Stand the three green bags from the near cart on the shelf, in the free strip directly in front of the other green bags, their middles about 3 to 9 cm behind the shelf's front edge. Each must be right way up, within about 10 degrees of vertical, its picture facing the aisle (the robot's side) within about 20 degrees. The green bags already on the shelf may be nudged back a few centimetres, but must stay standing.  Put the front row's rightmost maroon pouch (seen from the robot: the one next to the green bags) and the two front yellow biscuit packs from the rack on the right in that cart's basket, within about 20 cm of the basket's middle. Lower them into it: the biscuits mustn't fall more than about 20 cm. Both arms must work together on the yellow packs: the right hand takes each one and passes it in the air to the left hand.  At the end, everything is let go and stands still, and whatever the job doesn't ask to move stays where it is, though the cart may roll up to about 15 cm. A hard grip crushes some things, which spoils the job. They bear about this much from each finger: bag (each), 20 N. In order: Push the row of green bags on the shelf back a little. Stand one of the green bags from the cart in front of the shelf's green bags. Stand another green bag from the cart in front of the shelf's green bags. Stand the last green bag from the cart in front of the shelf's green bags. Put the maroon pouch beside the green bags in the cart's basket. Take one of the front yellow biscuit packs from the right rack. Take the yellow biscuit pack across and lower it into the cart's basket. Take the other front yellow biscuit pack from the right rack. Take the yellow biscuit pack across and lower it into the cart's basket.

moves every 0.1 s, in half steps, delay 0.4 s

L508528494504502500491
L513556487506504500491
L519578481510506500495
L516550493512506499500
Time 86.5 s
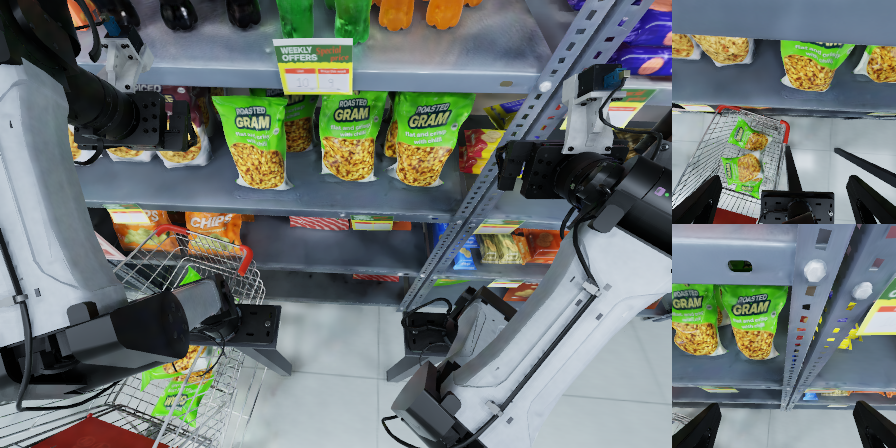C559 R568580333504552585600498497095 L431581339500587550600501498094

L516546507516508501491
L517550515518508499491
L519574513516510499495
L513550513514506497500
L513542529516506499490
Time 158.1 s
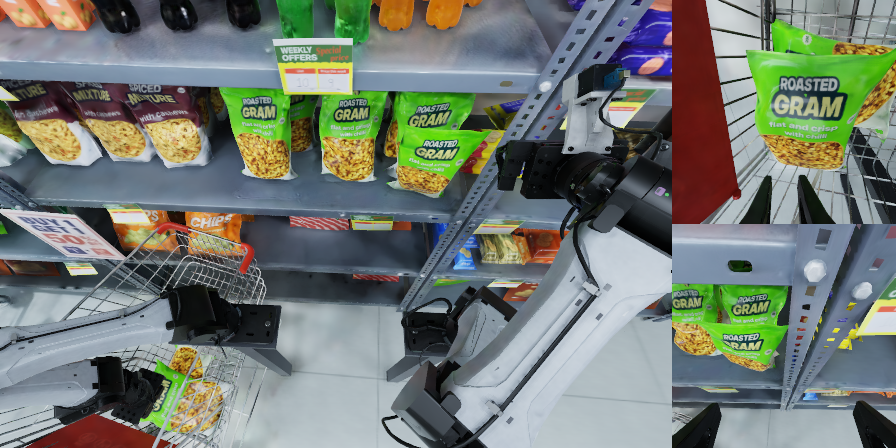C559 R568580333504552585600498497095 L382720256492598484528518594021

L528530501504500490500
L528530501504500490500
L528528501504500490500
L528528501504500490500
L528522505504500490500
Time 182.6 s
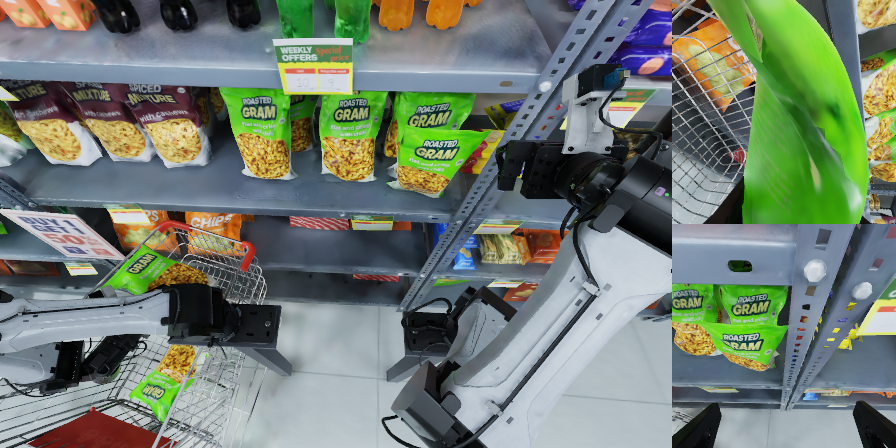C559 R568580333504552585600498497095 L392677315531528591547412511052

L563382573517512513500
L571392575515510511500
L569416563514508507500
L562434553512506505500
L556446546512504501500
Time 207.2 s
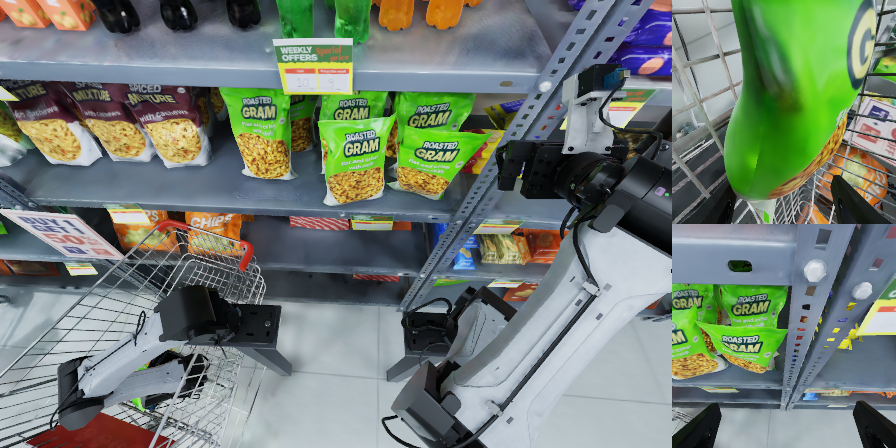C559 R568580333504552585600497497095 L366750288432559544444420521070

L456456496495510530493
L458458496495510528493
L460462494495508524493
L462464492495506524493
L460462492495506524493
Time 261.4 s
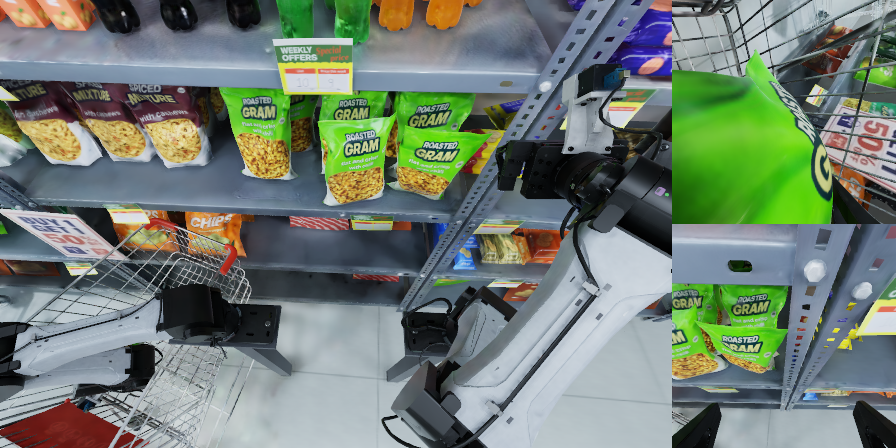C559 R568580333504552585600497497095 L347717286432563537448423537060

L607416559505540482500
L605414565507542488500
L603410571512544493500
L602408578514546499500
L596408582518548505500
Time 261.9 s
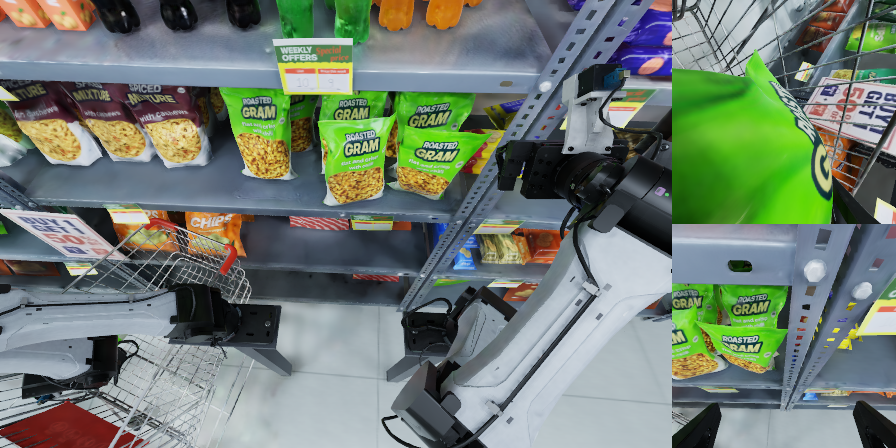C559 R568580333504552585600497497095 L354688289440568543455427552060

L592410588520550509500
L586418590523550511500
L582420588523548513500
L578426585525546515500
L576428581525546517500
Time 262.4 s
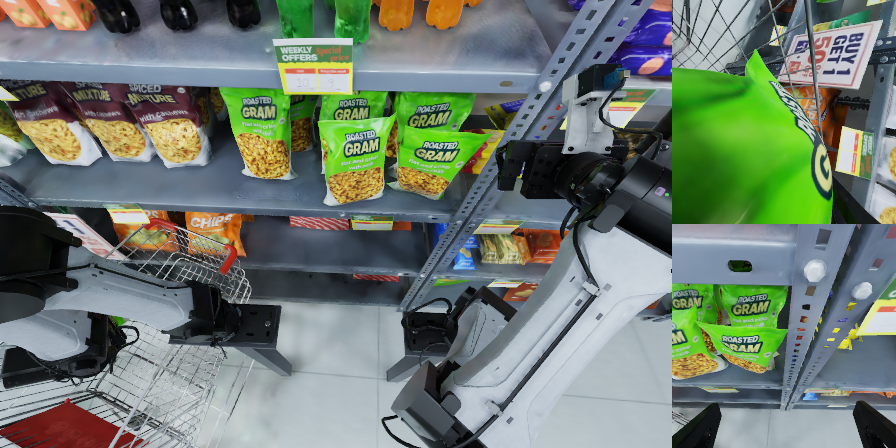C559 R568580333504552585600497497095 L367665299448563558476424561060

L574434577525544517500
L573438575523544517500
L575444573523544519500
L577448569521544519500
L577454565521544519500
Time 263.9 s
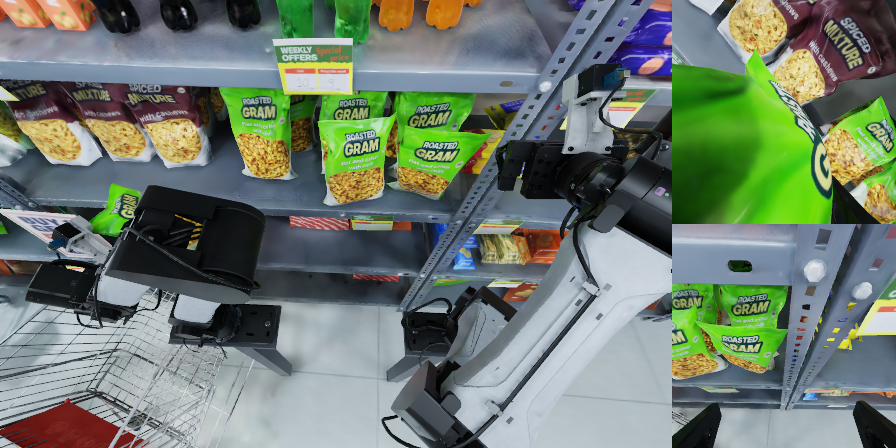C559 R568580333504552585600497497095 L402630336490524597565428524060

L571476527519542529500
L569476525519542529500
L567474523519542531500
L567476519519540531500
L565476519521540533500
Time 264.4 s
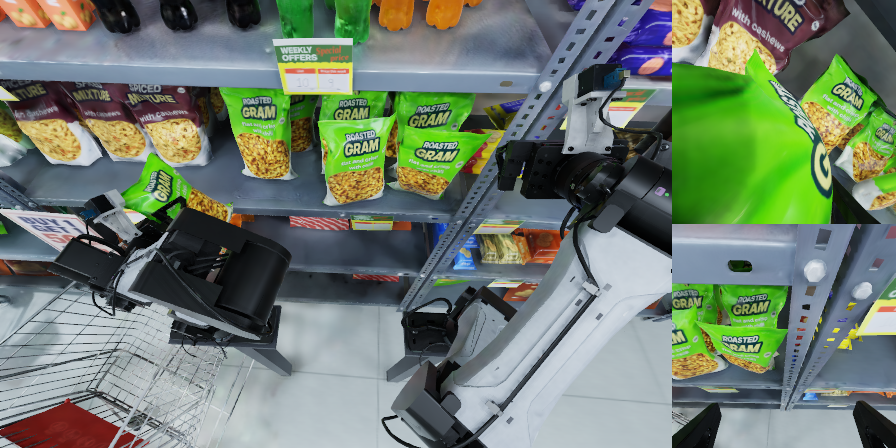C559 R568580333504552585600497497095 L414626342511517598580441501060

L563478517521538533500
L561478517523538533500
L559478515523538531500
L557480515525538531500
L557482517527536531500
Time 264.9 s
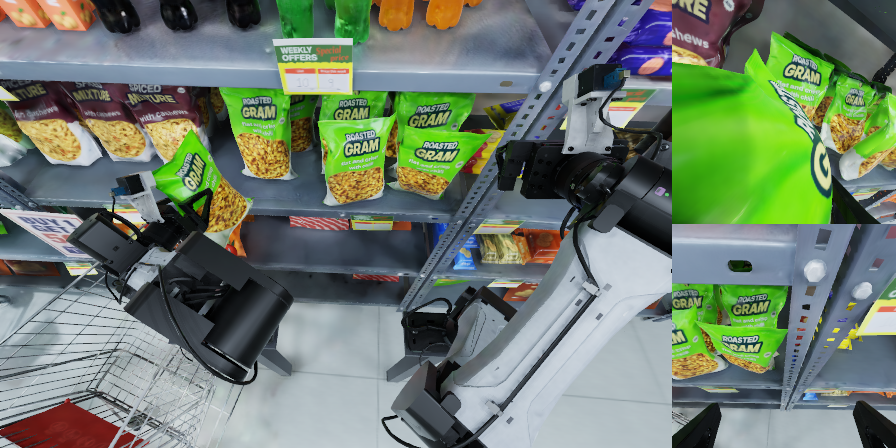C559 R568580333504552585600497497095 L428622347534511593587460473060

L553484520529536531500
L553486522533534533500
L551488522535534532500
L549492522537532530500
L543494520537528528500
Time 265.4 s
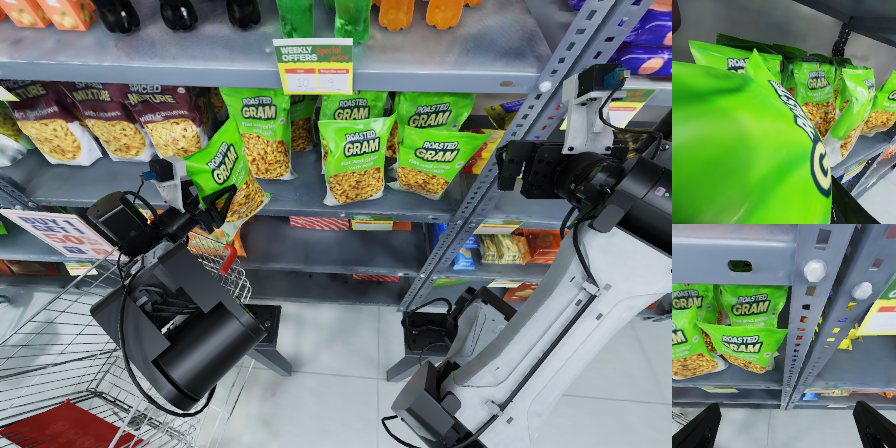C559 R568580333504552585600497497095 L442619350558507581581484443060

L531492521535522522500
L525492517533516521500
L519492515529512517500
L517494513525510515500
L513498513521508511500
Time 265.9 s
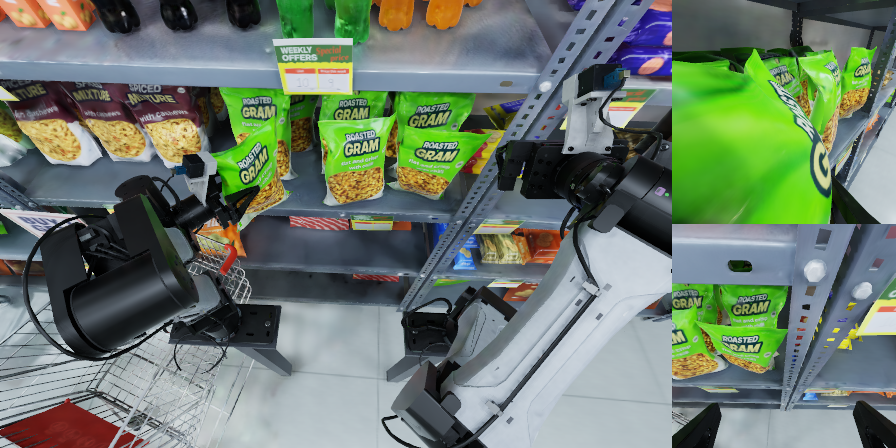C559 R568580333504552585600497497095 L454620353575505566566503425060

L513500513518508509500
L511502514516508509500
L513500513516506509500
L507498514514504507500
L501498514510502506500
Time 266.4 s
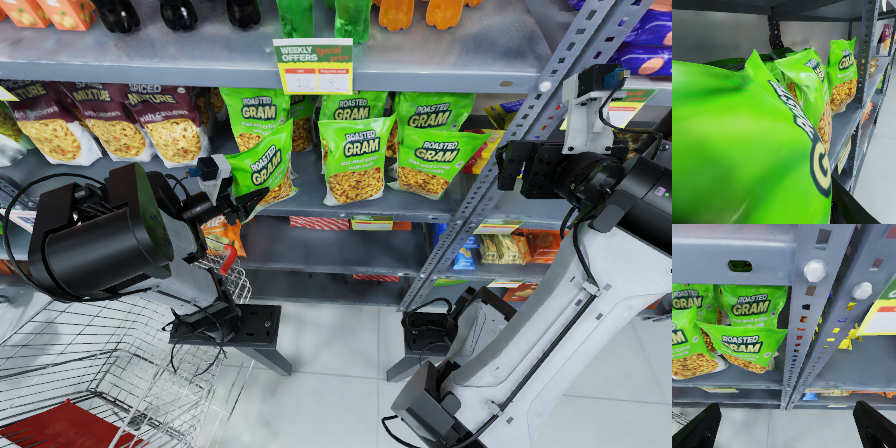C559 R568580333504552585600497497095 L458621354581503558557516420060

L497498516508498504500
L495496514508498504500
L495498514506498504500
L495498514
L497498512
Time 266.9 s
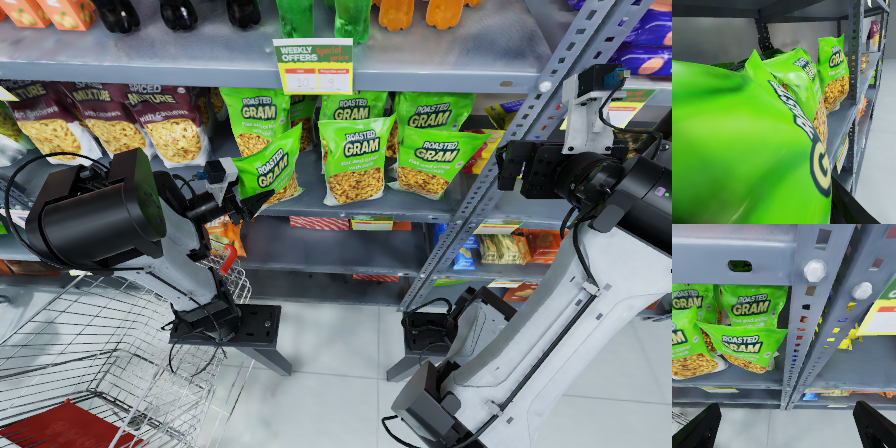C559 R568580333504552585600497497095 L461622354584502554553521418060

L498502508
L498506504
L498506504
L498504504
L498502502
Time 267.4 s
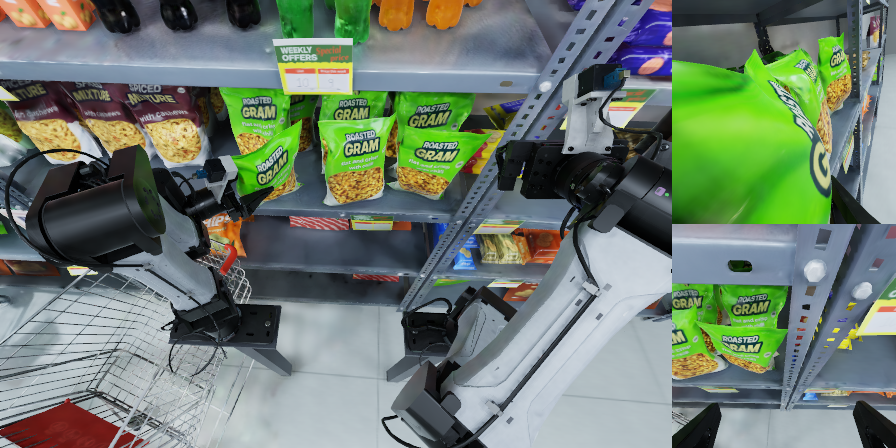C559 R568580333504552585600497497095 L461621355584501554552526419060

hold
hold
hold
hold
hold
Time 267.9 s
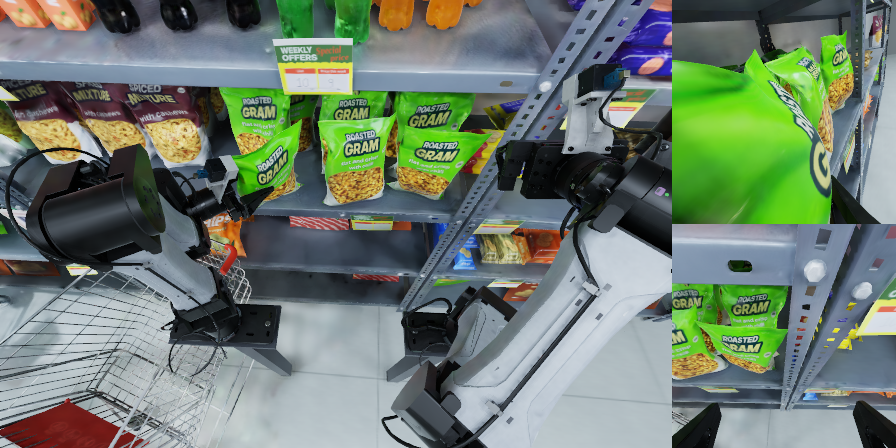C559 R568580333504552585600497497095 L460622355584502555553525419060

L499502526500506500500
L498506550500512500500
L505512566500518500500
L511516562500522500500
L514514533500518500500
L525514517500518498500
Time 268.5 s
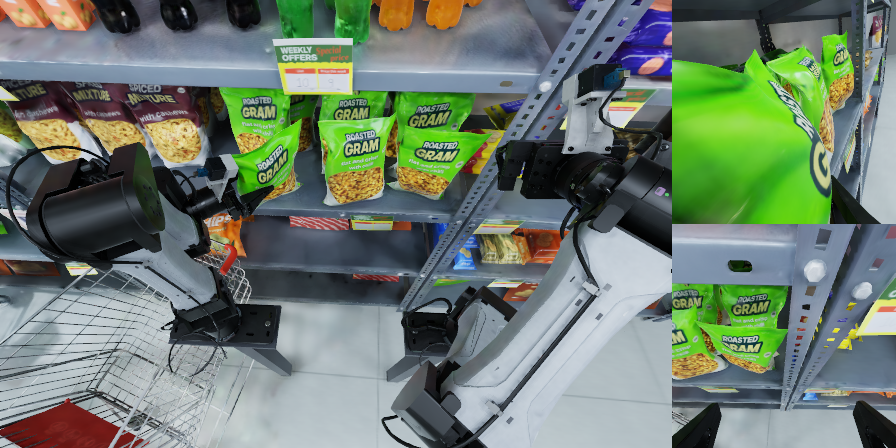C559 R568580333504552585600497497095 L460622356584502555553525419060

L530516505498520498500
L534514502498520498500
L528508501502516500500
L522510495502512500500
L520514493500512500500
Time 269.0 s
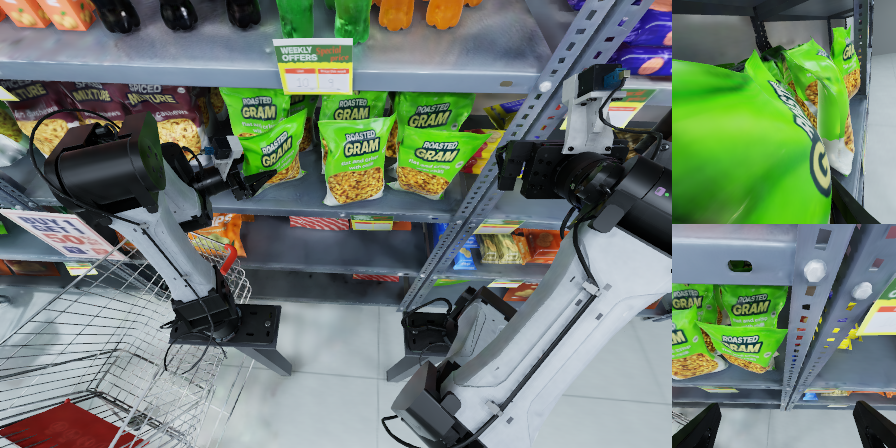C559 R568580333504552585600497497095 L462624369589502546544525414060

L518510493500510500500
L512510493502508500500
L510516494500506500500
L506520492
L506512492
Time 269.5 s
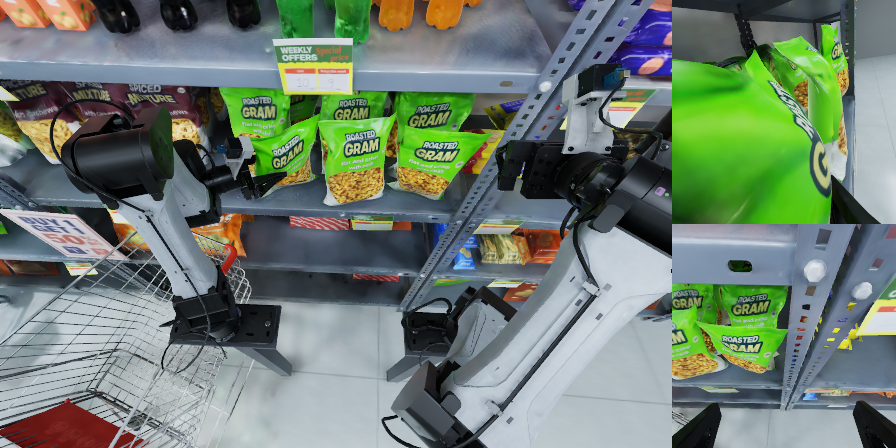C559 R568580333504552585600497497095 L467627370592502539537524410060

L504506494504504500500
L504506494
L504504494
L504504496
L504504496
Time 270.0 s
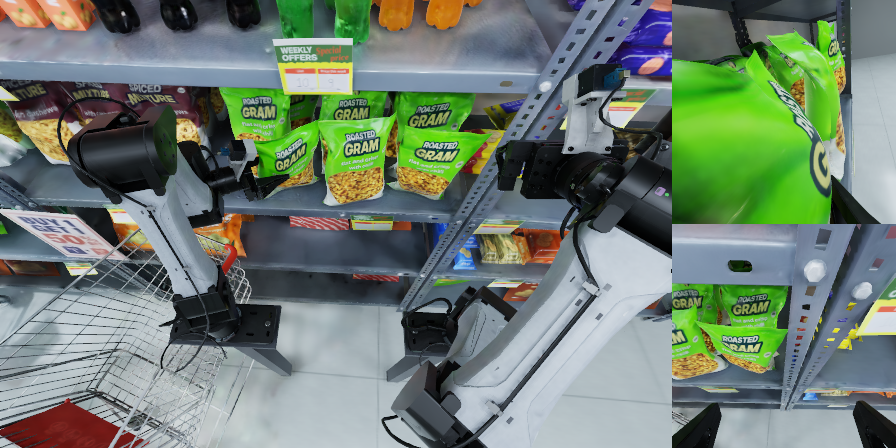C559 R568580333504552585600497497095 L468629370593502537535524409060

L502504494
L502504496
L502504496
L502504496
L502504496
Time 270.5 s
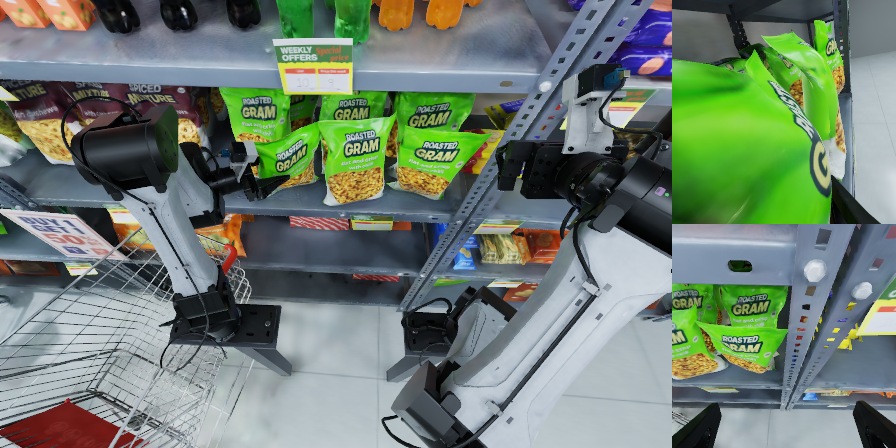C559 R568580333504552585600497497095 L468629370593502536534526410060

L502504496
L502504496
L502504496
L502504496
L502504496
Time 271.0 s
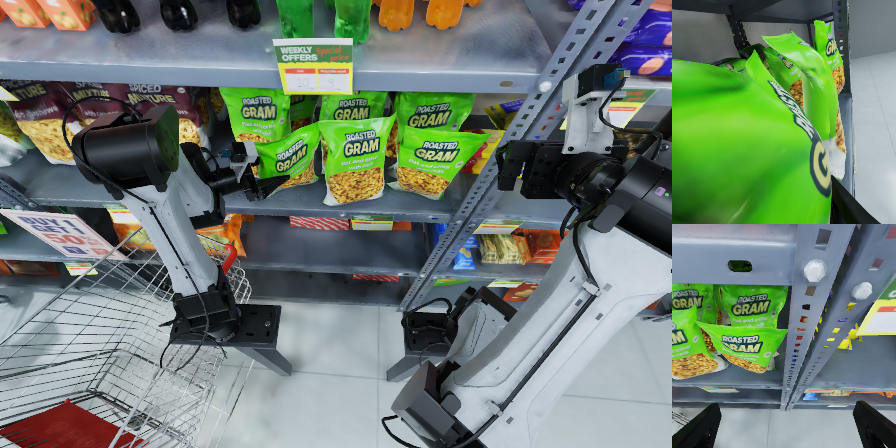C559 R568580333504552585600497497095 L468629369593501536534526410060

L502502496
L502502496
L500502496
L500502496
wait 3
L500502498496502500514
L500500498498502500511
L500496500500500500522
L498488506506498502515
L496488508506496502509
L496488510508496502500
L496486510510496502500
L496486510510496504500
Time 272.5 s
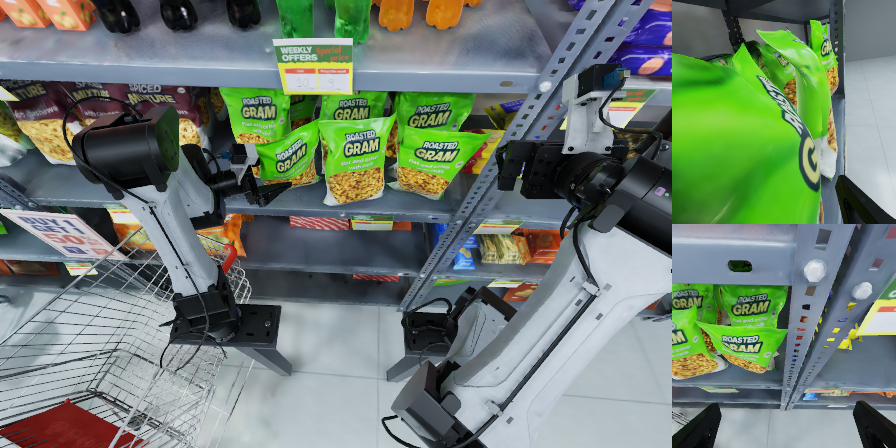C559 R568580333504552585600497497095 L469630368594502534532522408082

L496488510510496504500
L496492510508496502500
L496496508506496502500
L496498508
L498502506
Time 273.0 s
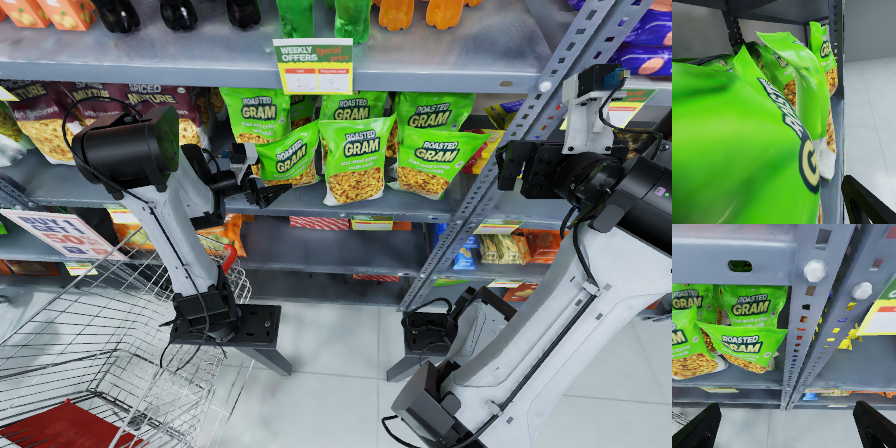C559 R568580333504552585600497497095 L469630368594502534532522408086

L498504504
L498502504
hold
hold
L500504500
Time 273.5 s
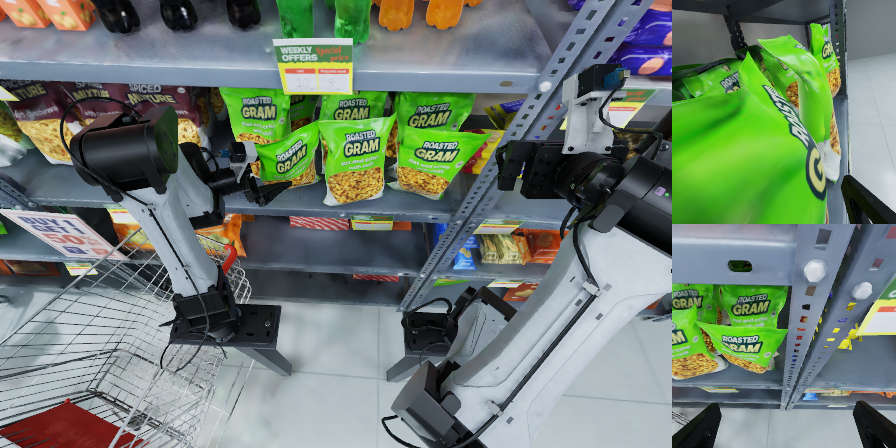C559 R568580333504552585600497497095 L469628368594501535533525409086

L500504500
hold
hold
hold
hold
L474500491498492500500
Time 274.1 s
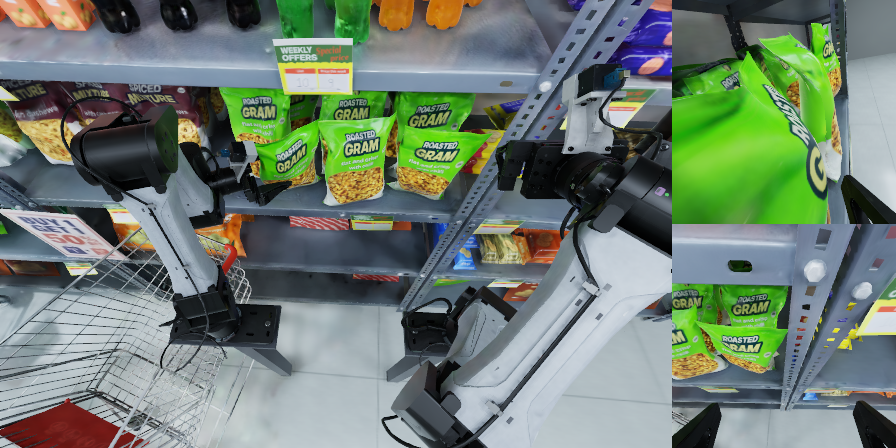C559 R568580333504552585600497497095 L469629369594501535533525409087

L449498482498484500500
L425494473498474500506
L416486468500470500506
L447484472504480500500
L451482478502476500500
L449478484500470500500
L448468500498458498500
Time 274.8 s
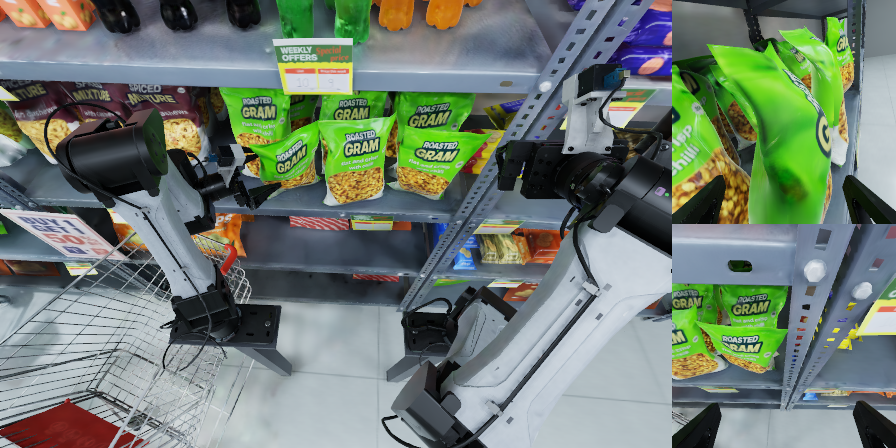C559 R568580333504552585600497497095 L461630368590502544542524412089

L453460518498452496500
L463464530496450492500
L461464534496446490500
L460462536497444488500
L457462534499442488500
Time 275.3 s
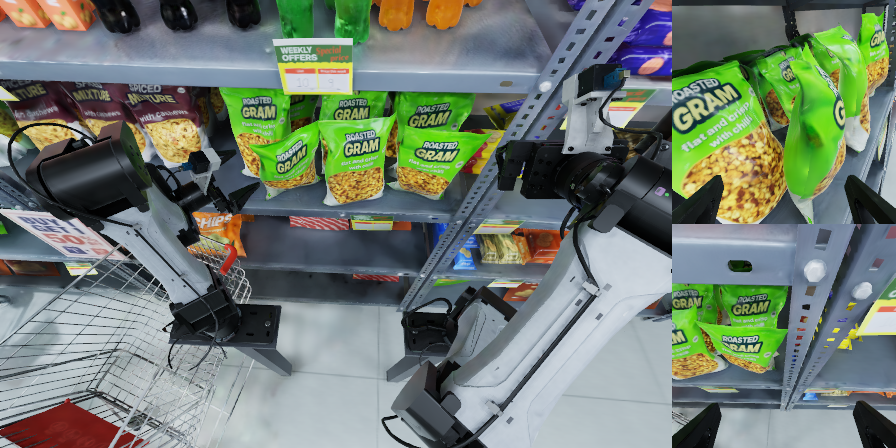C559 R568580333504552585600497497095 L447626366576502565562525426092

L453468532499440484500
L449468528501440484500
L447470526503440482500
L443470525505440482500
L441474523505438482500
